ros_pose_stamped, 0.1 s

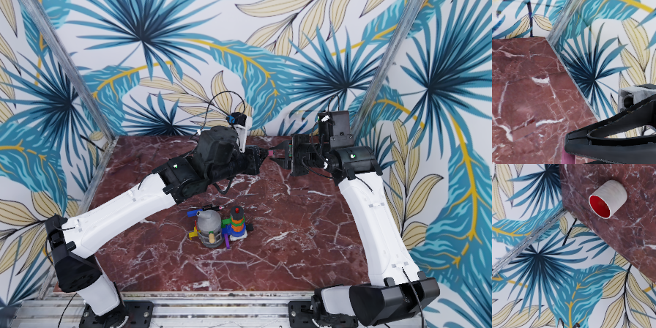R 332 -150 370, 50 68 -53, -72 -1 -69, 25. L 324 -120 382, 60 -71 -35, -50 -68 53, 7. Camera -109 -65 883, 62 -1 -78, 0 -100 1
right_pose: {position: {x: 0.3323, y: -0.1500, z: 0.3703}, orientation: {x: -0.710, y: 0.513, z: -0.007, w: 0.482}}
right_gripper: {position: 0.0254}
left_pose: {position: {x: 0.3242, y: -0.1203, z: 0.3820}, orientation: {x: 0.816, y: -0.107, z: 0.420, w: 0.383}}
left_gripper: {position: 0.0070}

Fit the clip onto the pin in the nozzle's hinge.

right_pose: {position: {x: 0.3244, y: -0.1581, z: 0.3757}, orientation: {x: -0.711, y: 0.512, z: -0.005, w: 0.482}}
right_gripper: {position: 0.0264}
left_gripper: {position: 0.0000}
